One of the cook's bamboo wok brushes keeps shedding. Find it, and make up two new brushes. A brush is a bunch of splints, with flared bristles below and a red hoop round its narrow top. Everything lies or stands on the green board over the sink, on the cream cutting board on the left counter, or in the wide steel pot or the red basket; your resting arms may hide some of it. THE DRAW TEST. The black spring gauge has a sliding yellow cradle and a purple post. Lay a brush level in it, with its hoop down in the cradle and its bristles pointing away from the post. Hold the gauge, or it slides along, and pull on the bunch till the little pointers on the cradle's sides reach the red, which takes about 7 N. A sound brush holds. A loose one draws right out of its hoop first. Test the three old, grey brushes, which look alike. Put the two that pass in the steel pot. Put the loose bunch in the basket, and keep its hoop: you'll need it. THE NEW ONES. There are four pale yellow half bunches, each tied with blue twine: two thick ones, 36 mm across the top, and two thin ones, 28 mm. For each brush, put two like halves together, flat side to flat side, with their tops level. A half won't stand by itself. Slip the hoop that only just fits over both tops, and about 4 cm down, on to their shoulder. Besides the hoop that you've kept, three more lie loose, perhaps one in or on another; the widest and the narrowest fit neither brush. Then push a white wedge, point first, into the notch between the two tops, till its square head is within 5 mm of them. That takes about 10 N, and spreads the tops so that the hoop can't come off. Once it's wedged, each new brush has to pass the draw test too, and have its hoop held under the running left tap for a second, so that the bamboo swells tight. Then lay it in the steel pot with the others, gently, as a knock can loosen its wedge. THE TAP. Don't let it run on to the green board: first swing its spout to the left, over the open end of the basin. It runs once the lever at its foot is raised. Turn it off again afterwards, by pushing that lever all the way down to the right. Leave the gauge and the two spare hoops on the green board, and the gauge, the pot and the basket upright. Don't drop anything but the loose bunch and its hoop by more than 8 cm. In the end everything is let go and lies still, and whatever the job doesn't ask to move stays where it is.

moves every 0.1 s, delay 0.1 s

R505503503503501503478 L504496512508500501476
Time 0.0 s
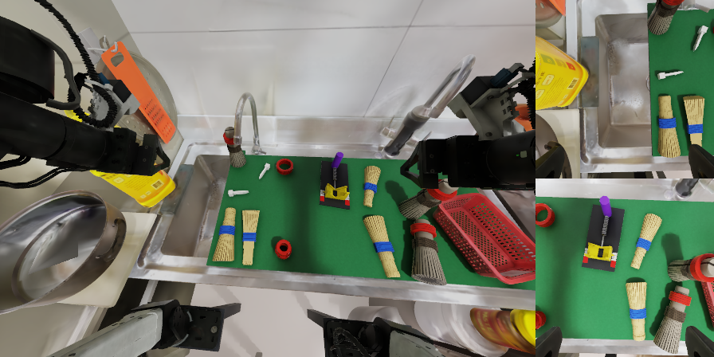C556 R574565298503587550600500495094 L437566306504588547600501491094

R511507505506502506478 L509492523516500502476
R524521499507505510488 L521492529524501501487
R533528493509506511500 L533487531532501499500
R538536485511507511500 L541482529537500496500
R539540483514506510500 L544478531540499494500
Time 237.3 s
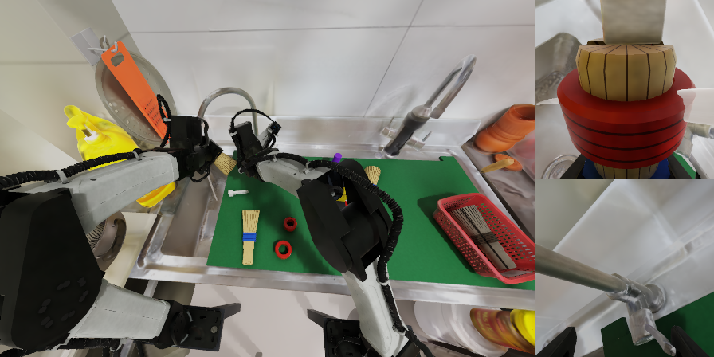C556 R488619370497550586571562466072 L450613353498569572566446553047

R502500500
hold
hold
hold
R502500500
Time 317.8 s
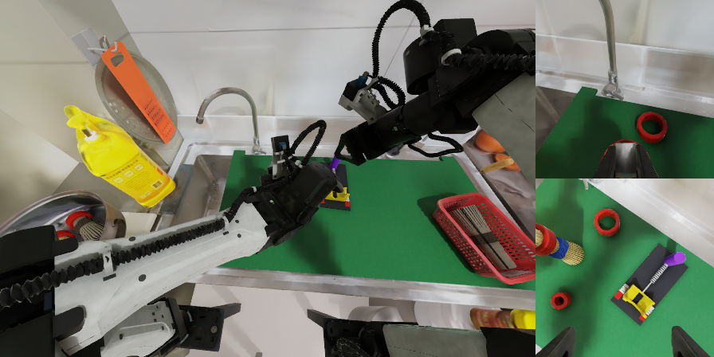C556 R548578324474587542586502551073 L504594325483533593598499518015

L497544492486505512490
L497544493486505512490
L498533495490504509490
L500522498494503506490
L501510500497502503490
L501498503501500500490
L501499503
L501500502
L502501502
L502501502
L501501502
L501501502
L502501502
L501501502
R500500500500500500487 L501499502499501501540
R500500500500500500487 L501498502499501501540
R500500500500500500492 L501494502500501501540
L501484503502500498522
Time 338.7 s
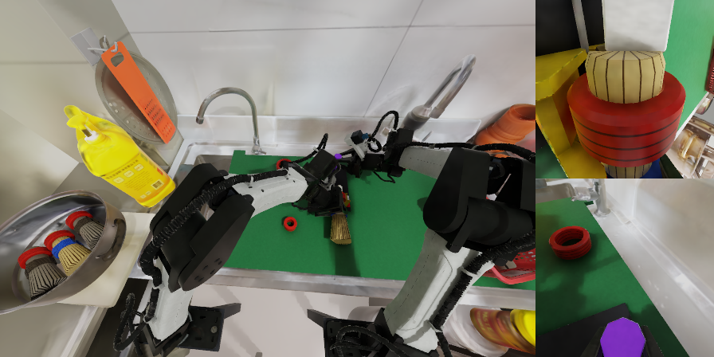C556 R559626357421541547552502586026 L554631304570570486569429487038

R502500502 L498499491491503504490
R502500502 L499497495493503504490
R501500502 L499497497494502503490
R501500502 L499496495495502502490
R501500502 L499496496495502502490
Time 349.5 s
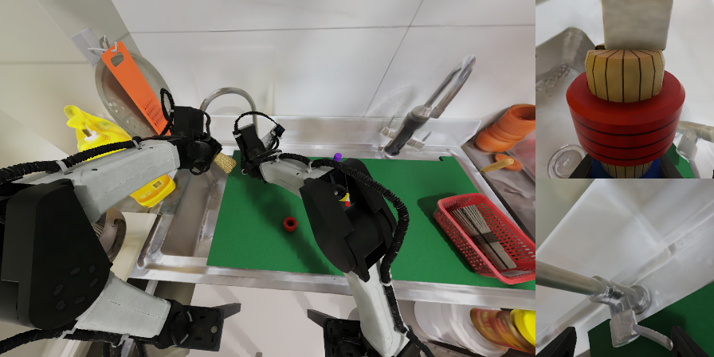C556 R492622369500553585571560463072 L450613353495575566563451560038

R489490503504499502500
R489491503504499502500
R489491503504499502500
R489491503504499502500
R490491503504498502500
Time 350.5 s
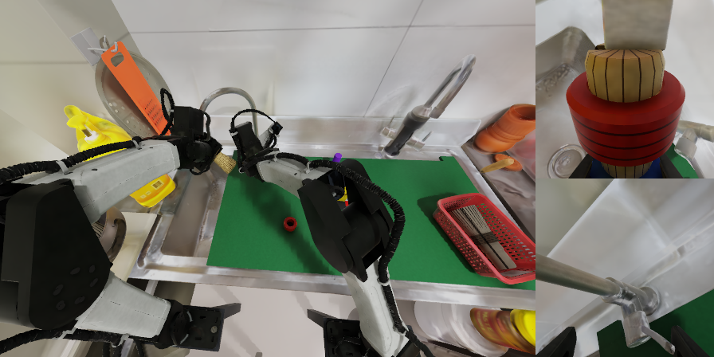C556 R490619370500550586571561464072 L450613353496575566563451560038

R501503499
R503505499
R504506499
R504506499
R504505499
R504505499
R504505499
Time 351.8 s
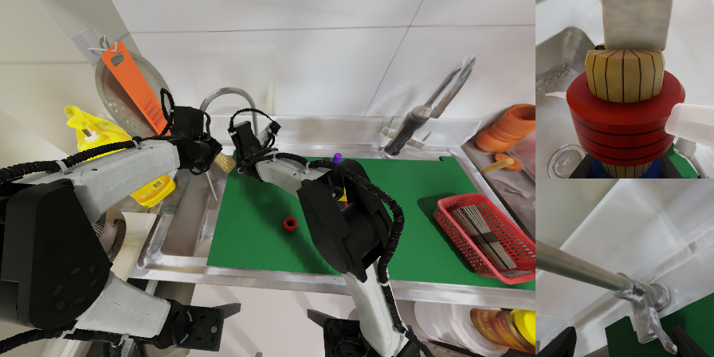C556 R488618370497550587570563467072 L450613353496575566563451560038

R503503499
R503503499
R502502499
R502502499
R502501499
R502501500
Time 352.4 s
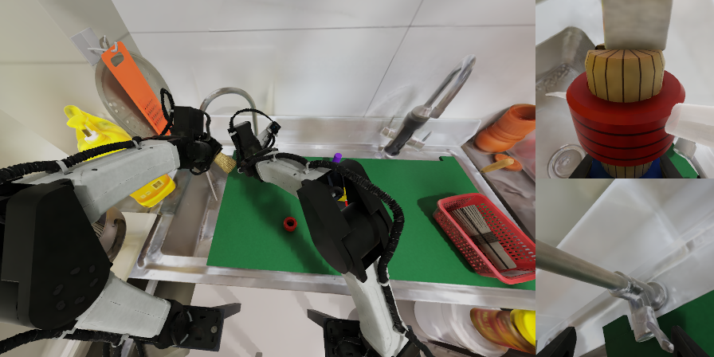C556 R488619369497551586571562466072 L450613353496575566563451560038

R502501500
R502501500
R502501500
R502501500
R501501499
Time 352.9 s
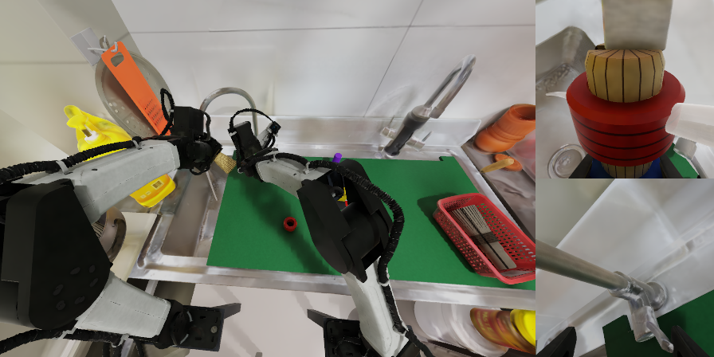C556 R488619369497551586571562466072 L450613353496575566563451560038

R502501500
hold
hold
hold
R501497494 L506498488
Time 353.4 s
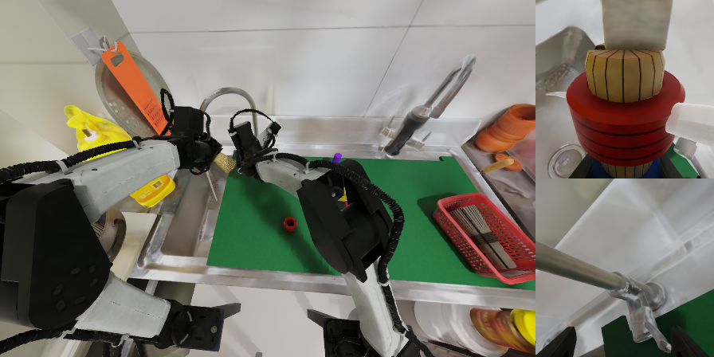C556 R488619369498551586571562466072 L450613353496575566563451560038

R501494489 L512496476
R501487483 L506490459497504503490
R500472481502501502500 L499477449495509505490
R497459483505499499500 L480465440492516510490
R493447487507496495500 L468465431487523513490
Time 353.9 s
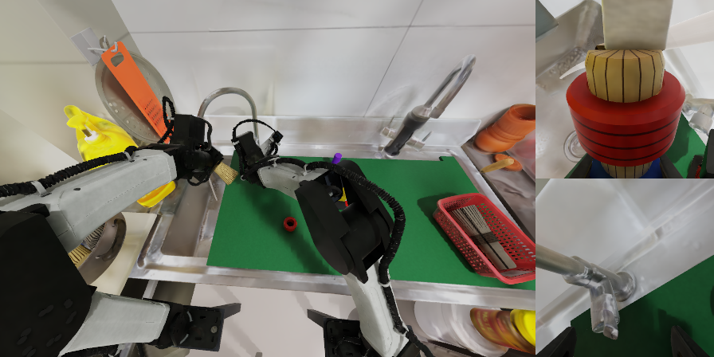C556 R492627364502557582574555461072 L452613342498579561567456560038

R493447495508494489500 L460474418481527515490
R496455500506491483500 L462482408476530515490
R497463505505490479500 L469481405477529512490
R496462509505490478500 L473475405479528509490
R495462512506489477500 L470464411486520507490
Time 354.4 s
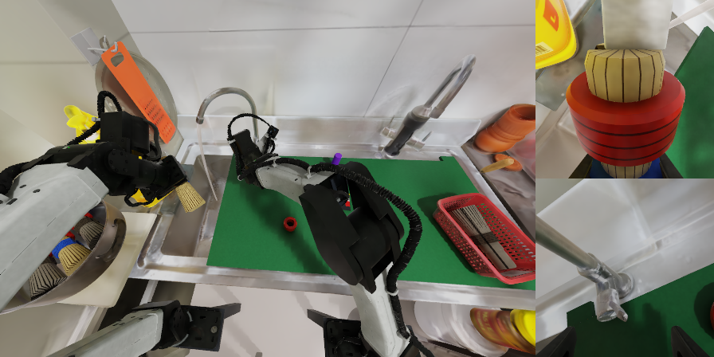C556 R492622362505555583584543466072 L436602317498589546583476550038

R496468512505489475500 L468457417490514507490
R497477512503488471500 L464456428493504508490
R498482513502488469500 L462459438494497508490
R497485515502487467500 L453466451491491508490
R497486516502487466500 L444472460487486507490
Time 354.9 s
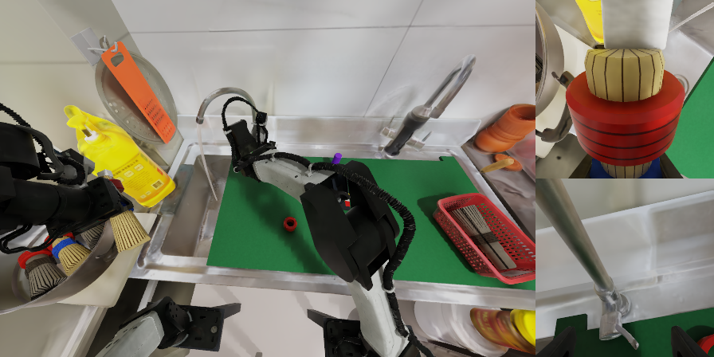C556 R492614367511549587597513481072 L416585287489593535586491551038

R496490517502488470500 L432483472482484506490
R496494519503489476500 L423494480478482504490
R497498517503492485500 L420507483476482502490
R496500516503495492500 L419512483476483501490
R497493514504498497500 L422520479476484501490
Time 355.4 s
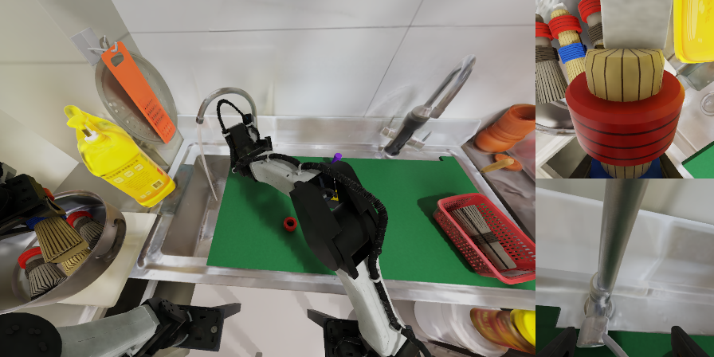C556 R492618370514548587598479495072 L386582281479597512570506572038

R497486513505499501500 L424524475476484500490
R497481511506499502500 L430531472478485500490
R496479510506500503500 L433534471480486501490
R496479510506500504500 L448533475485489502490
R496479510506500504500 L457530482490491504490
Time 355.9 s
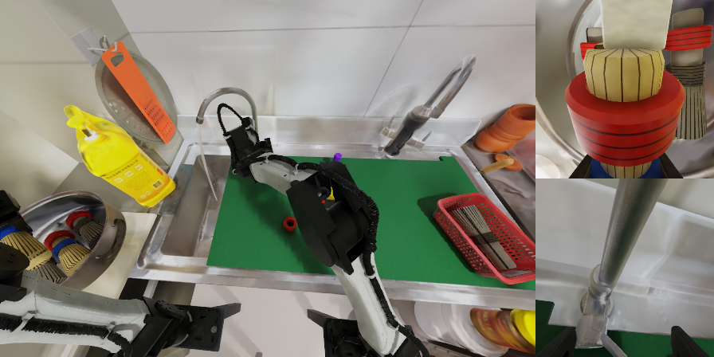C556 R492621371515549586597475497072 L358595277482597486556522580038

R497479510506500504500 L479526487493495502490
R497482509506500504500 L494525489494497500490
R498488506504500503500 L501518490495498499490
R499494503 L502512490496498499490
R499496501 L498502492497498501490
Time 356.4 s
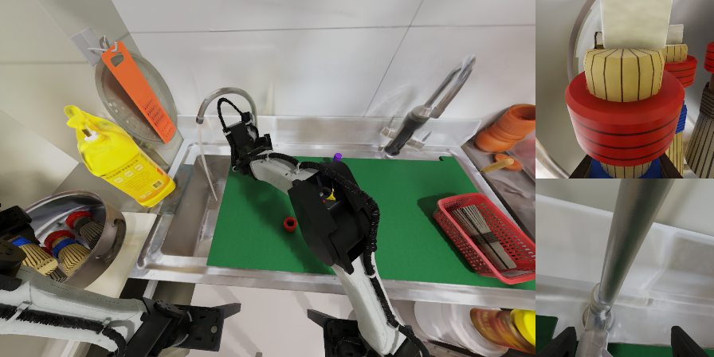C556 R491617373514545588597478496072 L351608273486596477552527581038

R499498500 L498500492497498502490
L499500492497498501490
L500500491497498501490
L500499492497498501490
L500499494
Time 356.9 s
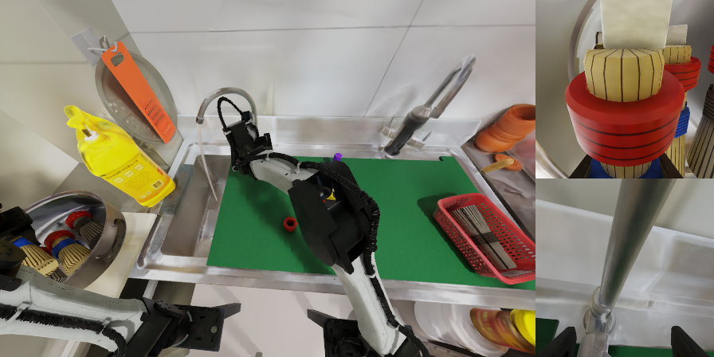C556 R491616374514544589598478496072 L350608273485596477552527581038

L500498497
L500498499
L500498499
L500498500
L500498500
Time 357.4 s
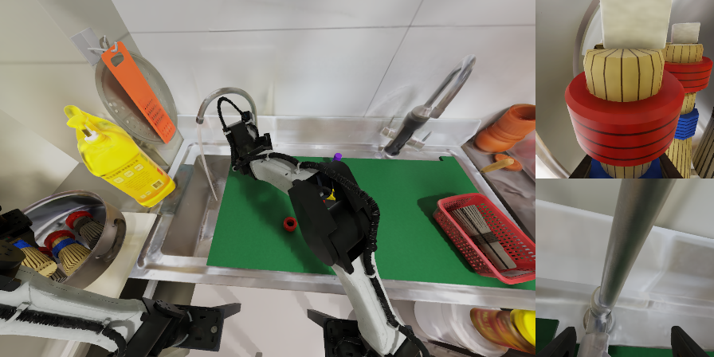C556 R491616374514544589598478496072 L350608271485595474550530581038

L500498500
L500498500
L500498500
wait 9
R500499500500500499460 L501502500500501499490
R500499500500500499460 L501505500499501498490
R500500500500500500460 L501509500499500497490
R500500500500500500475 L501513500498500496490
R500499500500500500484 L501516500498501495490
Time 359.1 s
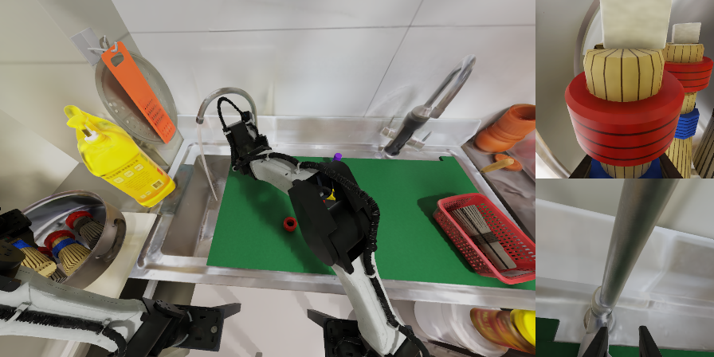C556 R491616374513544589598478496024 L350608271485595474550530581038

L502519500497501494490
R504506498 L502521499497500494490
R508513496500501500500 L502523499496500493490
R508513496 L502523499496501493490
R510512496 L502524500496501493490
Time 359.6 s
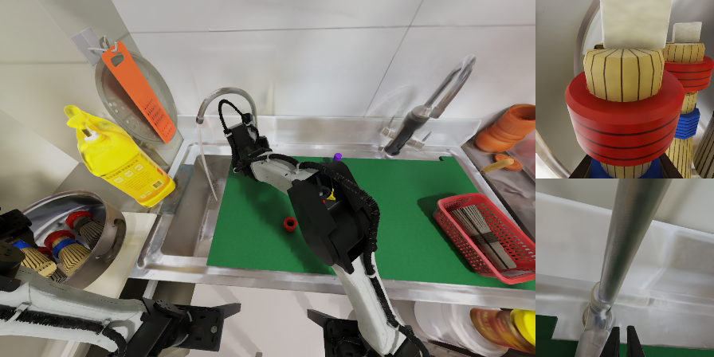C556 R492618373513545588597478496006 L350608271485595474550530581038

R509511496 L502524499496500493490
R510513495 L502524499496500493490
R508512495 L502524500496501493490
R506512495 L502524499496500493490
R504511494 L502523499496500493490
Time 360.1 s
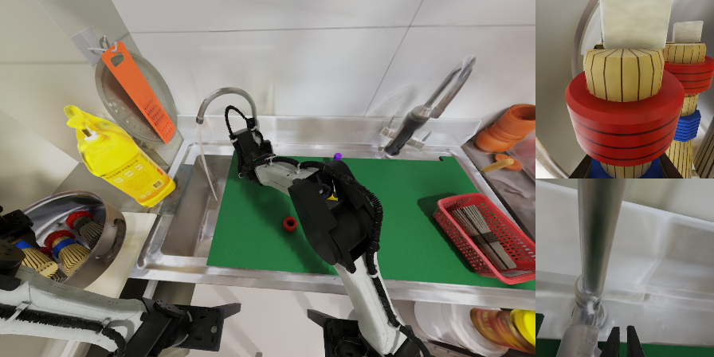C556 R495622373515544589598479494006 L350609271486595474550530581038

R503512494 L502523499496500493490
R504512493 L502523499496500493490
R503510494 L502522499497500494490
R502507495 L502522499497500494490
R502507495 L502522499497500493490
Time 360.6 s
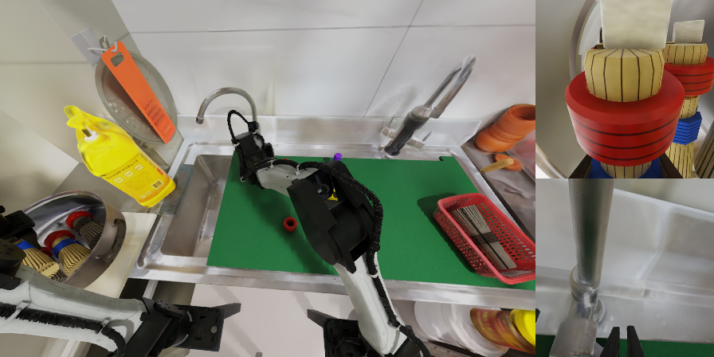C556 R496624372514543589598479494006 L350610271487595473551530581038

R502507495 L502520500497501494490
R502507495 L502516500498501495490
R502507495 L502513500498501496490
R502507495 L502512500498501496490
R502507496 L502512500498501496490
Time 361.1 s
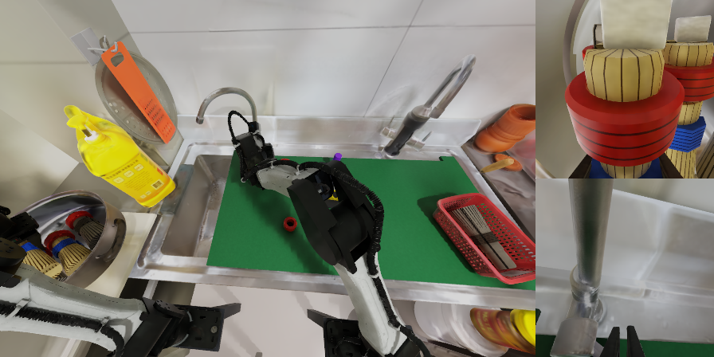C556 R496624372514542589598480495006 L350613270489595472551529581038

R502507497 L502511500498501497490
R502507497 L502508500
R502507498 L501504501
R502507498
R502506498
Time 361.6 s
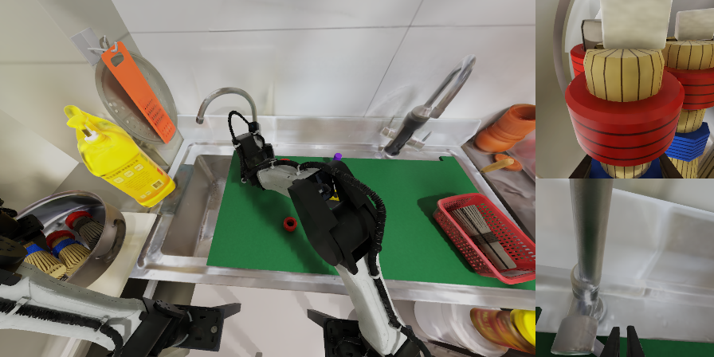C556 R496624372513543589598480495006 L351615270492595471552529580038

R502506498
R502506498
R502506498
R502505498
R502505499
R502505499
R502505499
R501505499
R501505499
R502504499
R501504499 L499499500500500500514
R501504499 L499499500500500500514
R502504499 L499499500501500500513
R501504499 L500498500
R501504499 L500497500
R501504499 L501497501
